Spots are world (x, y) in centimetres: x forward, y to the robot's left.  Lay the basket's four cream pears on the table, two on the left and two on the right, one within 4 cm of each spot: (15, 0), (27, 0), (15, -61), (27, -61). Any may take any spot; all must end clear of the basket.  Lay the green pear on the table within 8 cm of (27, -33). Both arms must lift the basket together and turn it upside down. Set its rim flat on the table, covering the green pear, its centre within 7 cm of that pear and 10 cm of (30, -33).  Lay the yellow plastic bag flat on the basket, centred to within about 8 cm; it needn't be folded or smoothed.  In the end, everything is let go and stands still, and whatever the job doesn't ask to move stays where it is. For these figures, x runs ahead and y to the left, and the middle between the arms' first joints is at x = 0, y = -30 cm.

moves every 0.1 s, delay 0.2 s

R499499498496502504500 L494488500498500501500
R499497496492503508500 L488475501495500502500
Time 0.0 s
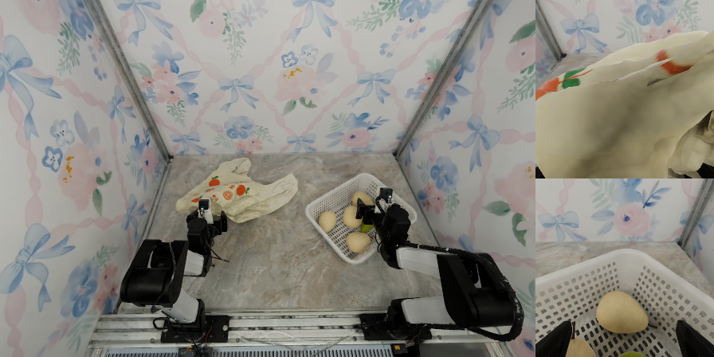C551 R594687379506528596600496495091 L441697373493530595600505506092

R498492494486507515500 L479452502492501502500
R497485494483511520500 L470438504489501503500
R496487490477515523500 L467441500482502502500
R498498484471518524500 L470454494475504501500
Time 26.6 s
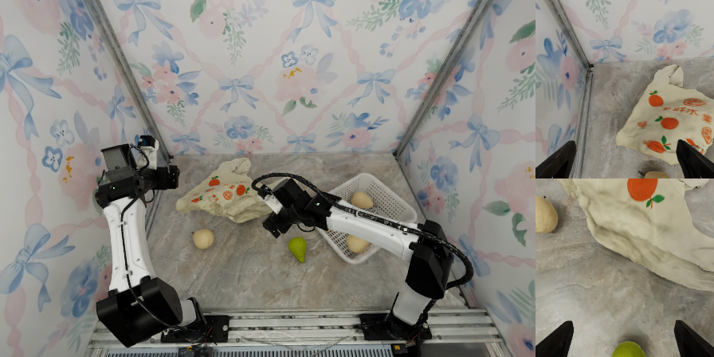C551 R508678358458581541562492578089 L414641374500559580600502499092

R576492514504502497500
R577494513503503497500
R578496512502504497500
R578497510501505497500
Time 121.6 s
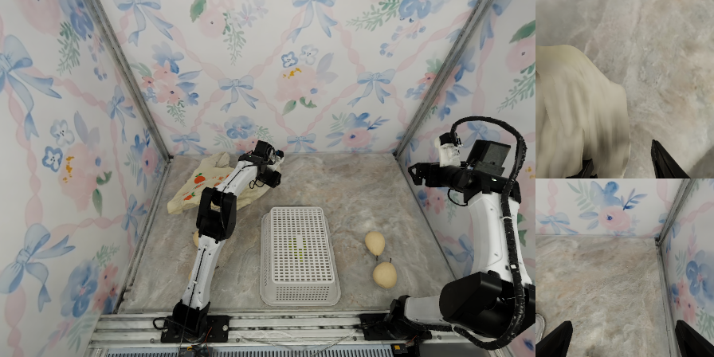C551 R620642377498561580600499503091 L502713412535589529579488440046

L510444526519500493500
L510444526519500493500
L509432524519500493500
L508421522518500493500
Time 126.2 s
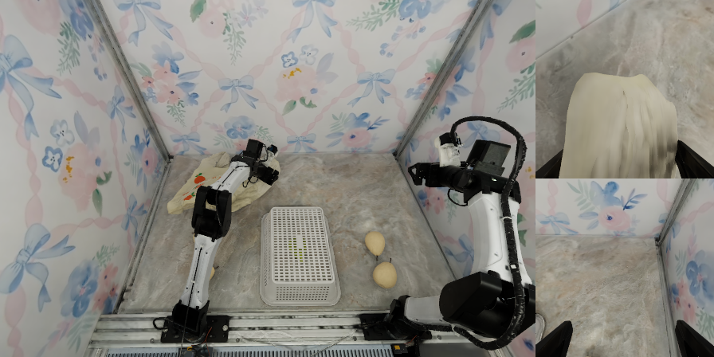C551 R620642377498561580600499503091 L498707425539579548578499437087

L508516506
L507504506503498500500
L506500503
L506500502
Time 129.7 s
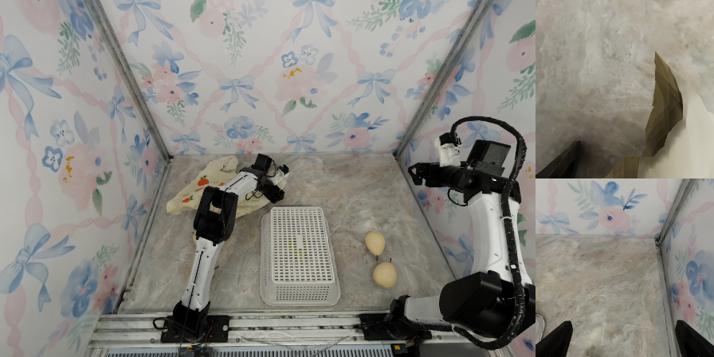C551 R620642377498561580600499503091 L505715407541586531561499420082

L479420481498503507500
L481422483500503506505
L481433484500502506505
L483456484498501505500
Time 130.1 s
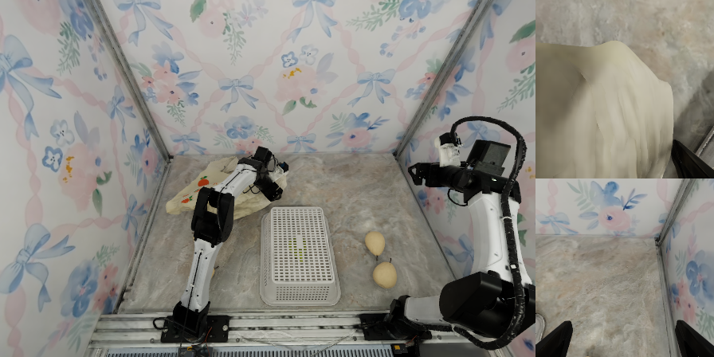C551 R620642377498561580600499503091 L502701403537589526559499419083

L485472487498501504500
L488479490
L491479494
L492478497
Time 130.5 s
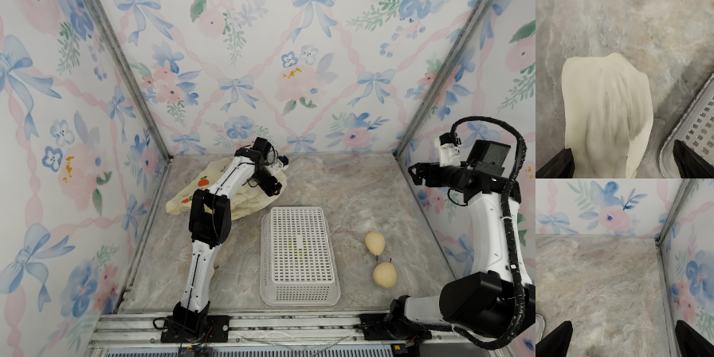C551 R620642377498561580600499503091 L500695400534591523558499418086

L493477498
L494477499503500499500
L496479501504500499500
L499485501503500499500
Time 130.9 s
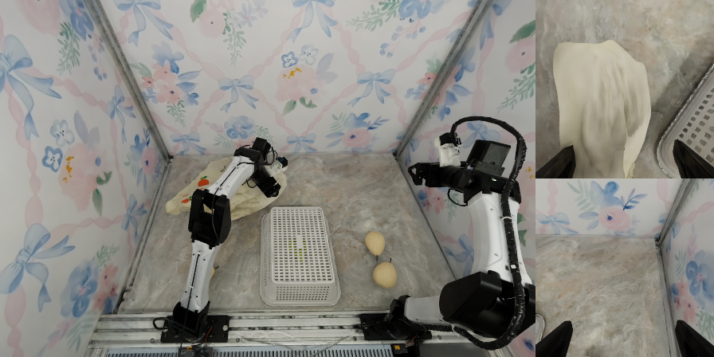C551 R620642377498561580600499503091 L498693399533592522558499418086

L501495501
L501504500
L500507499
L501507499
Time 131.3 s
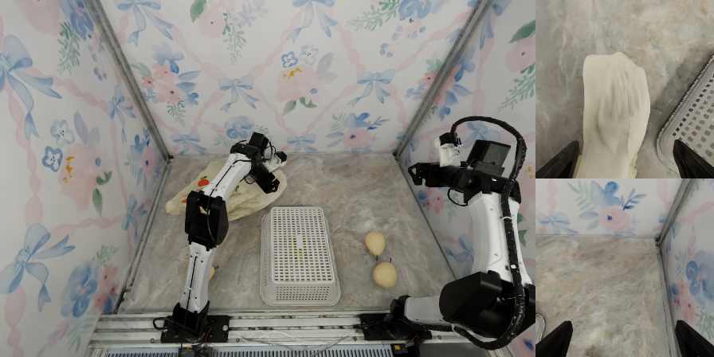C551 R620642377498561580600499503091 L497688399534591526558502418086

L501507499
L501507499
L501507499
L500507499
L500507499
L500506499
L501506500
L501505500
L501505500
L508516507499497499500
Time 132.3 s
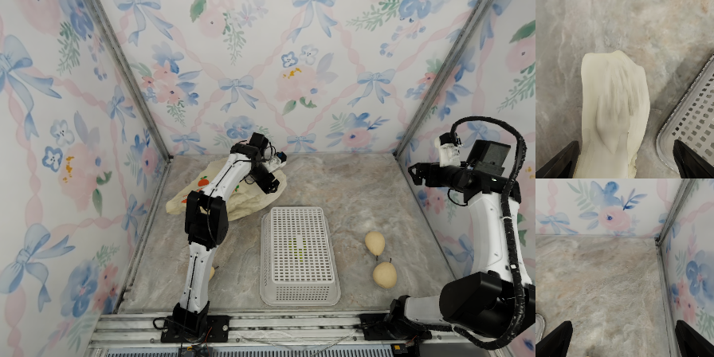C551 R620642377498561580600499503091 L497688399534591525558501418086

L516528513499494499500
L524542520500492498500
L528547525501491498500
L530542524503493497500
L527535524504495497500
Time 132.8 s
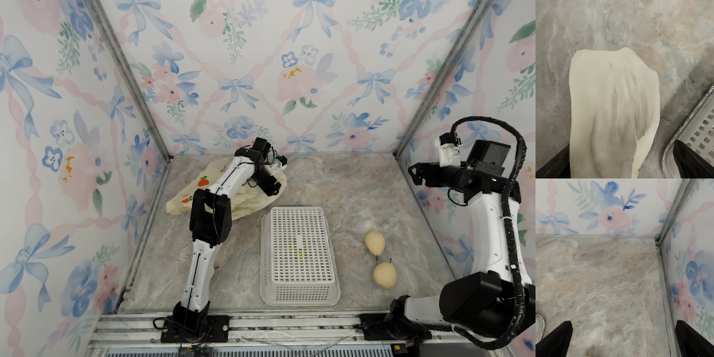C551 R620642377498561580600499503091 L501701403532592523562499422086

L520520522505496497500
L516508521506497497500
L513502518506498497500
L512507513504498498500
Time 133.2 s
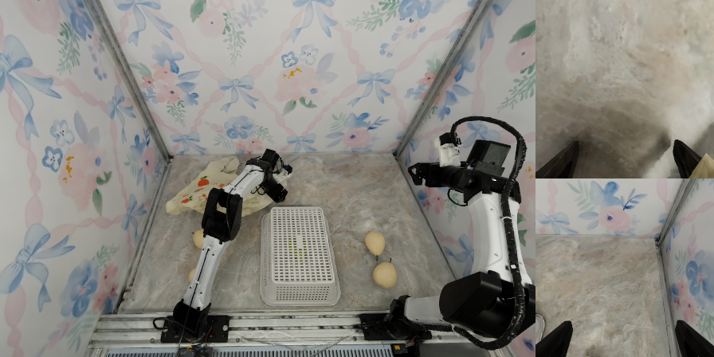C551 R620642377498561580600499503091 L506714406531592523564498424086

L510505509503499498500
L508502506503499499500
L506502504
L506502502
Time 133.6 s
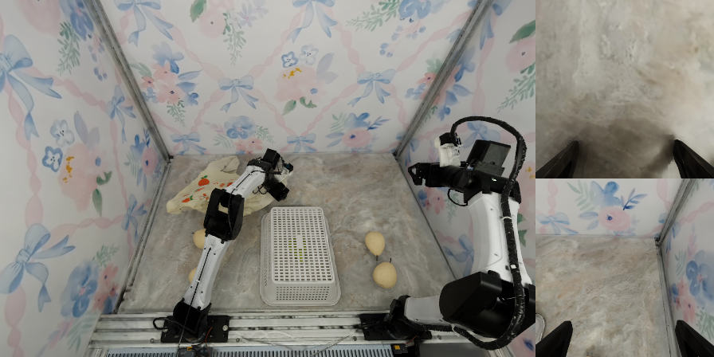C551 R620642377498561580600499503091 L507715409532591527565499424086

L506502502
L505502501
L505502501
L503502500
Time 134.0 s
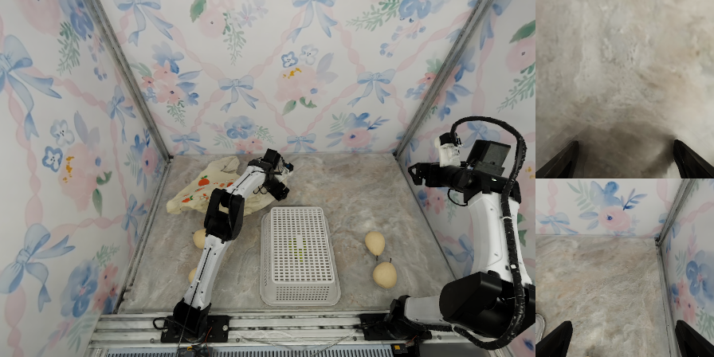C551 R620642377498561580600499503091 L508715410532590528565500424086

L502502500
hold
hold
hold
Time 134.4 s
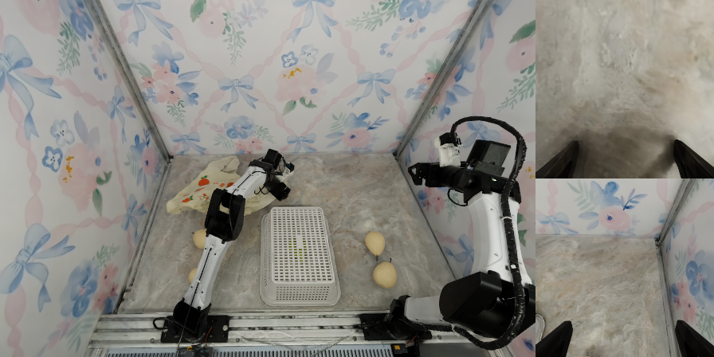C551 R620642377498561580600499503091 L509715410533590529566500425086

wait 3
L499502499
hold
L499502499
L499504499499500500494
L499506499499500500494
L499507499499500500489
L499509499499500500492
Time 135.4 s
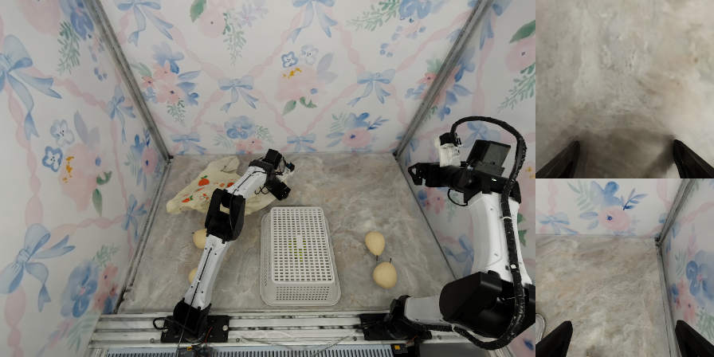C551 R620642377498561580600499503091 L509715410533590529566500425081

L498508498499500501488
L498507497498500501492
L497508497498500501489
L497509497498500501491
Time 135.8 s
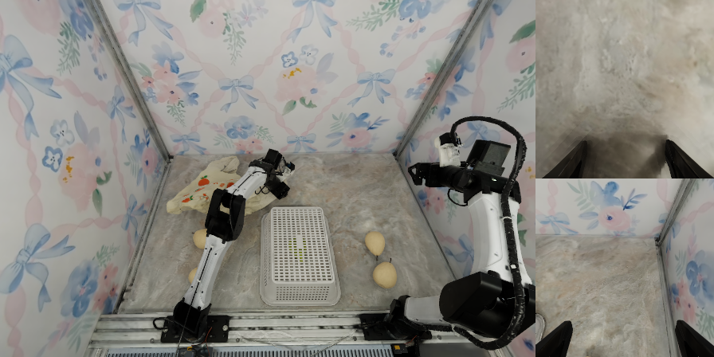C551 R620642377498561580600499503091 L510715411534589530566500425070

L497508497498500501486
L497507496498500501487
L496507496498500501480
L496508496498500501481
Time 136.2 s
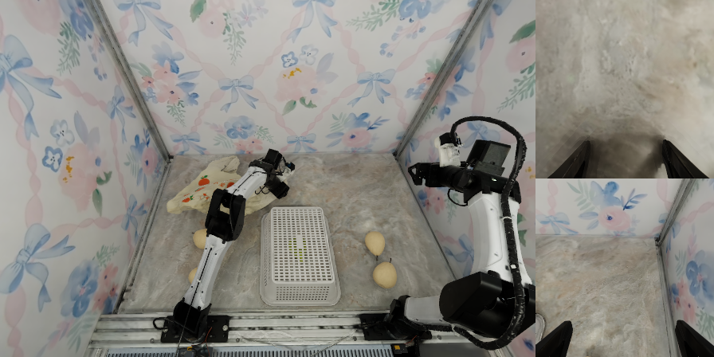C551 R620642377498561580600499503091 L510715411534589530566500425065

L496506496498500501481
L496504496
L496496495
L496488495
L495474491
L494461488
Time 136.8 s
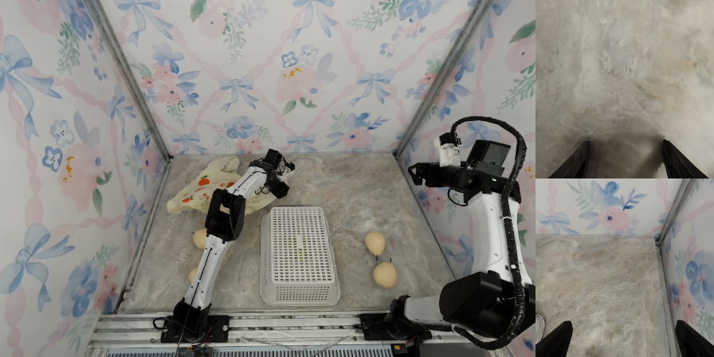C551 R620642377498561580600499503091 L510715411534589530566500425065

L494443483
L493425479
L493407476503500498490
L493396475505499497490
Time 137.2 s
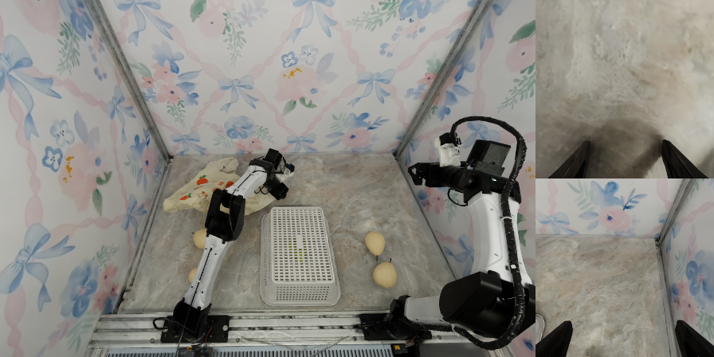C551 R620642377498561580600499503091 L508713406530592523565498424065

L493395475506499497490
L492400472505499497490
L491414473504499498490
L489426474503499499490
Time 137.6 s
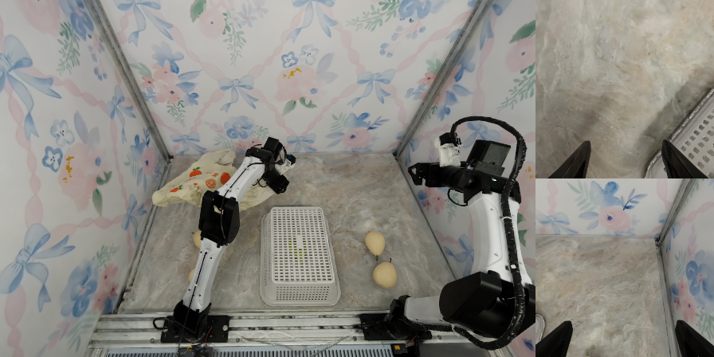C551 R620642377498561580600499503091 L507693401531592525565499424065

L490445480
L491459485
L492468489
L493469492503499498490
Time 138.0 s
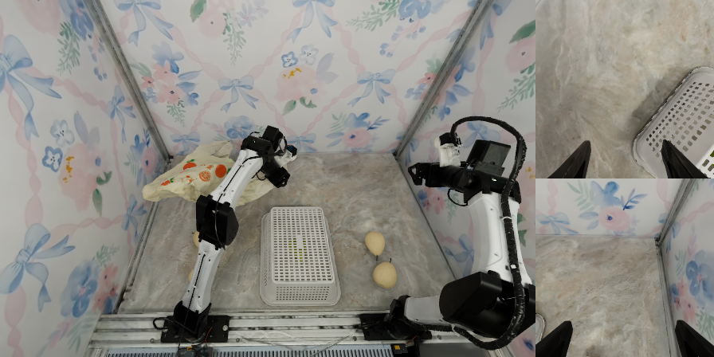C551 R620642377498561580600499503091 L507679396532591525565499424065

L495468495505499497490
L495467496505499497490
L496469497506499497490
L497474498505499497490
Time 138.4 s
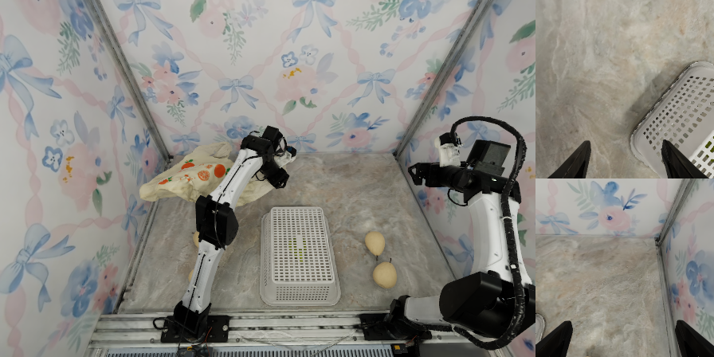C551 R620642377498561580600499503091 L506678394531592523565498424065

L499483499504500498490
L500496500
L501507502
L501510502
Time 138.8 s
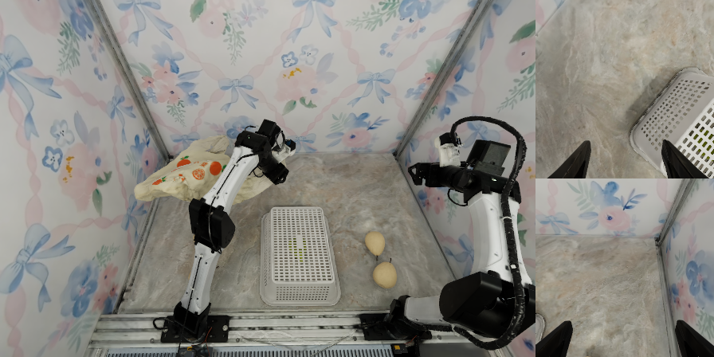C551 R620642377498561580600499503091 L505668393533590530565501424065

L501510502
L501510502
L501509502
L501509502
L501507502
L501507502
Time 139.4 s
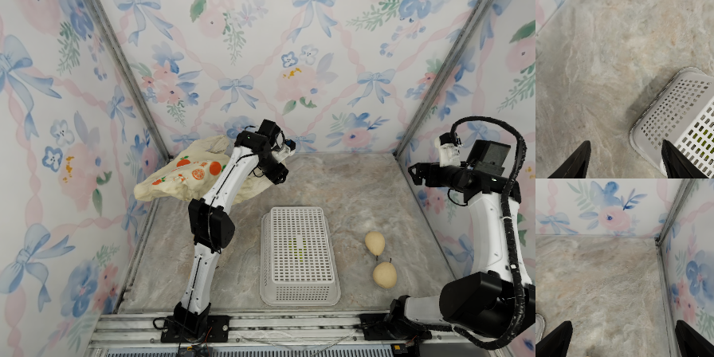C551 R620642377498561580600499503091 L505669393533590529565500424065

L501505501
L500502501
hold
hold
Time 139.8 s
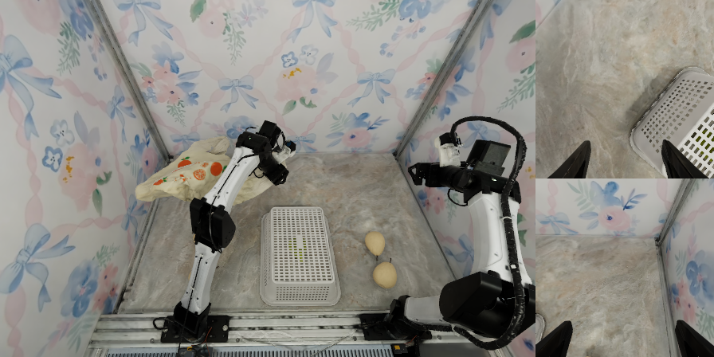C551 R620642377498561580600499503091 L505671394533590528565500424065

hold
L509499489500502500490
L517499478500504500490
L528498461500507500490
L539484448503510498490
L544470444507511496490
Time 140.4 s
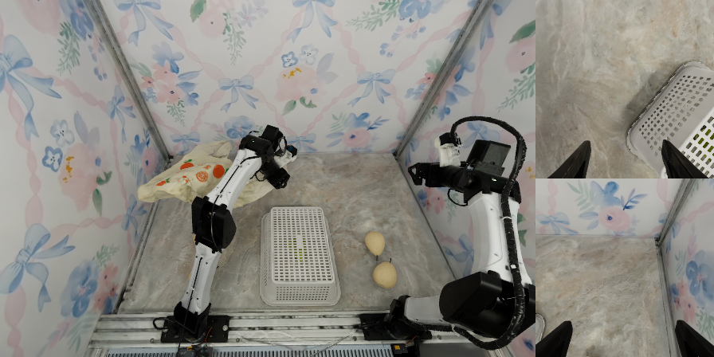C551 R620642377498561580600499503091 L509679388531593521562497422065

L544465445508511494490
L542471447507510495490
L540479448505510496490
L540484447504510497490
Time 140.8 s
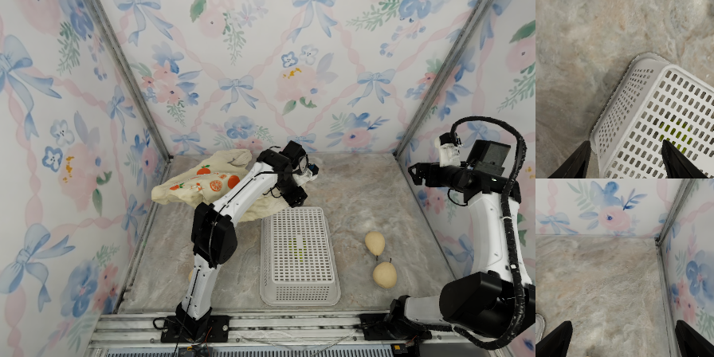C551 R620642377498561580600499503091 L525675369535592517549498413065

L540484446504510497490
L539481445504510496490
L539479445504510496490
L538479445503510496490
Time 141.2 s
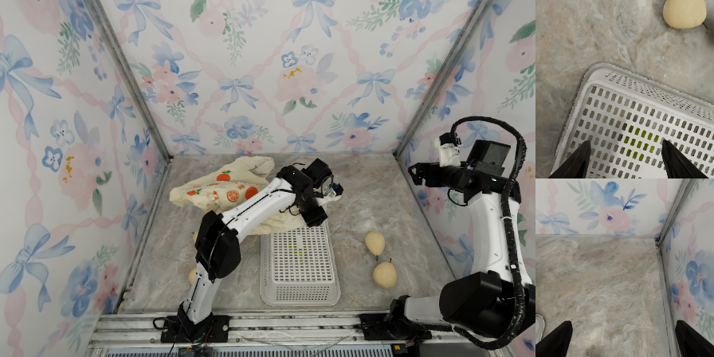C551 R620642377498561580600499503091 L540677350537592512534498406065

L538479446503510496490
L540479447503510496490
L541484448502509497490
L539494447501509499490
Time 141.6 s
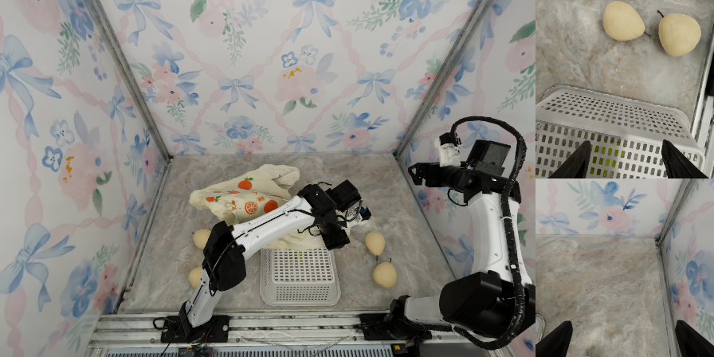C551 R620642377498561580600499503091 L552674333541591508521499402065

L537501447500508502490
L528510457500506503490
L521515467500504502490
L507522484
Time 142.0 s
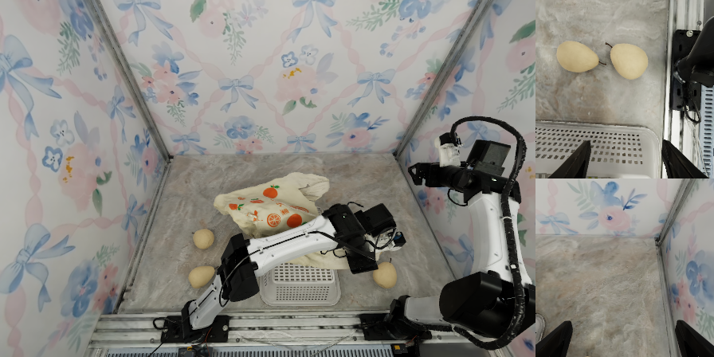C551 R620642377498561580600499503091 L568673315545589503507500400065

L502525497
L501523505501497500490
L502513506501497497490
L505502506502497494490
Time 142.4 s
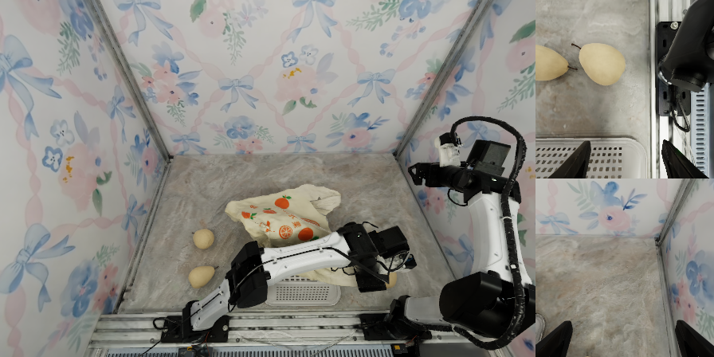C551 R620642377498561580600499503091 L571683306540592499502499400065

L505500506502497494490
L504491506502497494490
L503488503500497495490
L502489503500498496490
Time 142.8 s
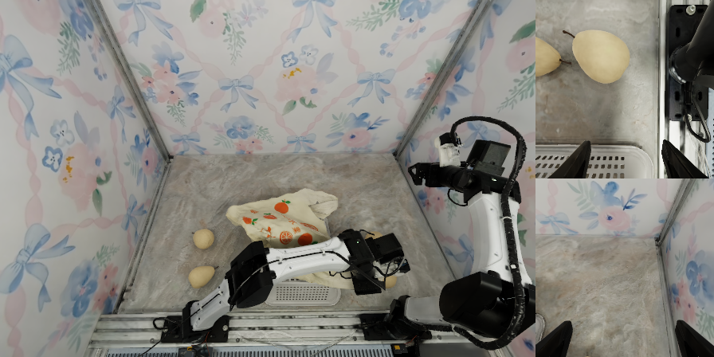C551 R620642377498561580600499503091 L571689307540592502502501400065

L501489502500498497490
L499490502500498497490
L499490502499498497490
L499490502499498498490
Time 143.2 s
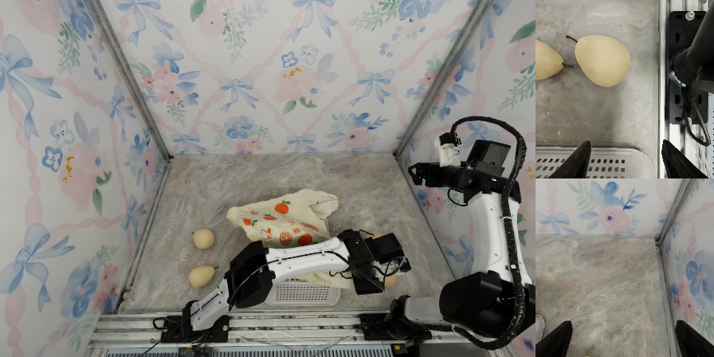C551 R620642377498561580600499503091 L572689308541591502503501400065

L499491502
L499491502
L499491501
L499492501
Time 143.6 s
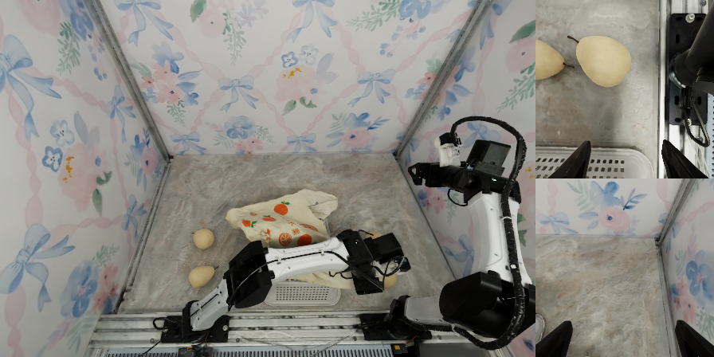C551 R620642377498561580600499503091 L572689308542591502504501400065

L499492500
L499494500
L500495500
L501497500
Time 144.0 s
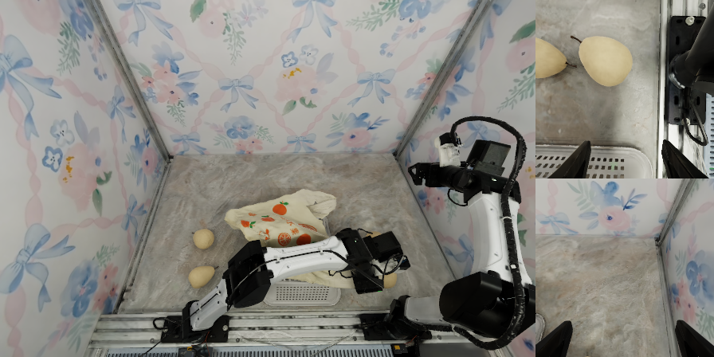C551 R620642377498561580600499503091 L572688308542591502505500400065

hold
hold
L500502500
L500502500
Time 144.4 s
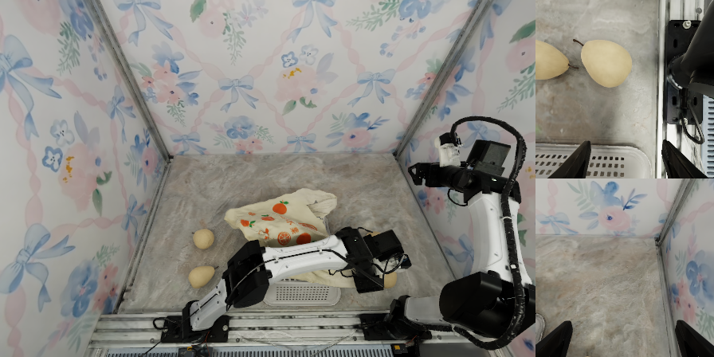C551 R620642377498561580600499503091 L572686308543590502505500400065

L500502500
L500502500
L500502500
L500502500
L500502500
L500503500501500500527
L500503500501500500527
L500502500501500500522
L500501500
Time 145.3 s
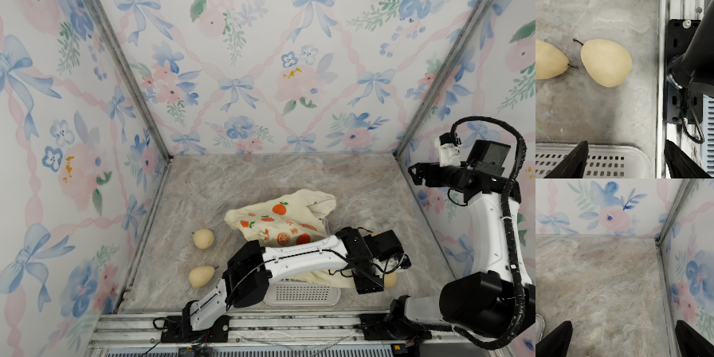C551 R620642377498561580600499503091 L572686308543590502505500400090

L494487500
L489473499
L479450499
L472429500
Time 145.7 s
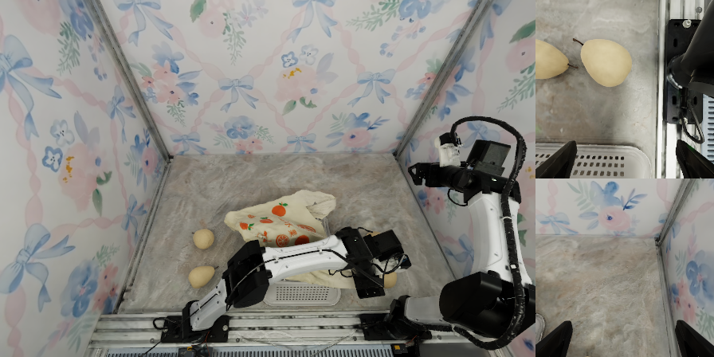C551 R620642377498561580600499503091 L571686308542591502505500400091

L457423507500498497500
L441430514500496497500
L425452522498492498500
L421469527498490498500
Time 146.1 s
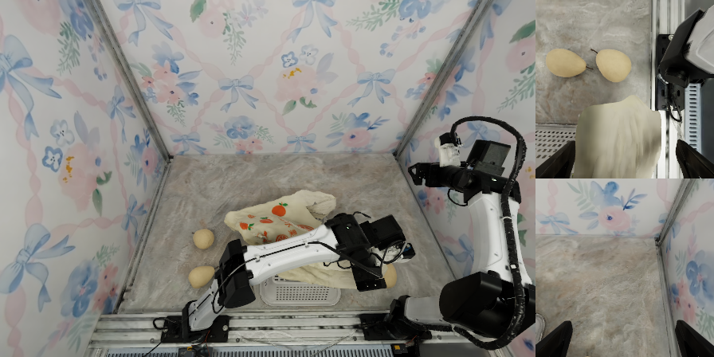C551 R620642377498561580600499503091 L562662310548587505507501400091

L423481528497488497500
L429483529498487494500
L434481529499486492500
L436477529501485491500
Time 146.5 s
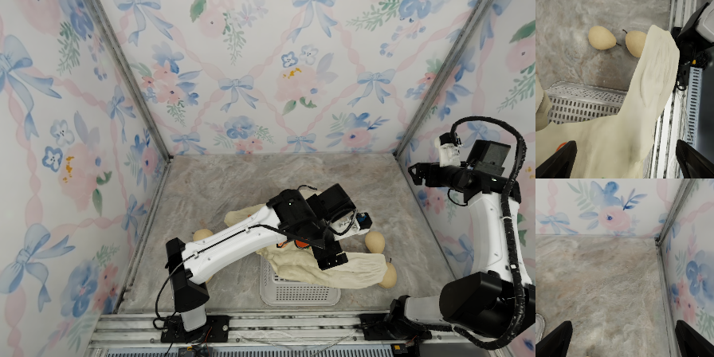C551 R620642377498561580600499503091 L538652319550586511520500402091

L438476530502483490500
L437478531502482491500
L435484531502479492500
L434488531502478493500
